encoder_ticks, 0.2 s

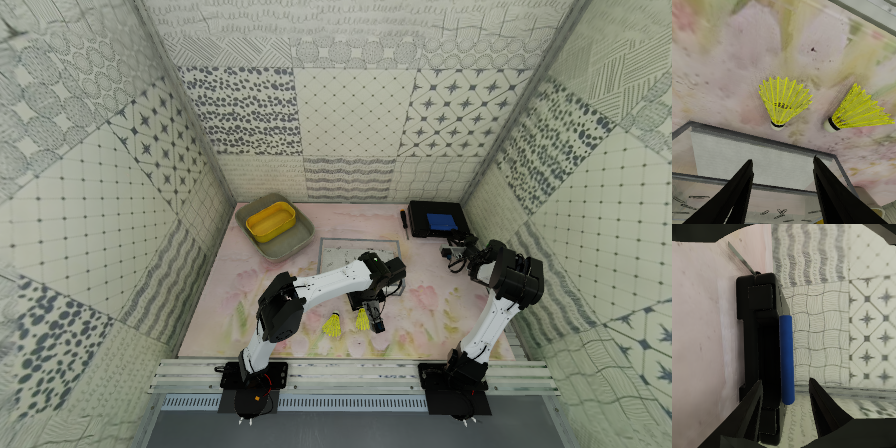R joints -29 125 57 55 -50 -95, 496 -435 76, 91 37 -17, 19 -2 98, 49. L joints -63 117 102 -75 -6 99, 198 -34 101, 8 5 -100, -32 95 2, 60. Camera -101 56 872, 64 0 -77, 1 -100 0
1720,3468,2698,2670,1475,966,49,1337,3380,3214,1191,1978,3175,60

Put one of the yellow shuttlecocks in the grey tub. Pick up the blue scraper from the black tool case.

1739,3486,2729,2664,1496,974,48,1341,3393,3172,1250,1979,3179,59
